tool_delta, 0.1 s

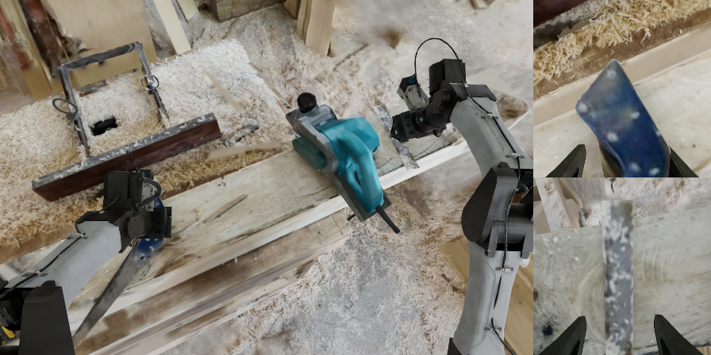R 359 758 521, -10 93 34, 96 0 28, 63. L -267 789 285, -2 92 38, 100 2 0, 69. Camera 806, 0 89 45, 100 0 0

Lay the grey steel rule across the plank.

R500500500500500500499 L500500500500500500459
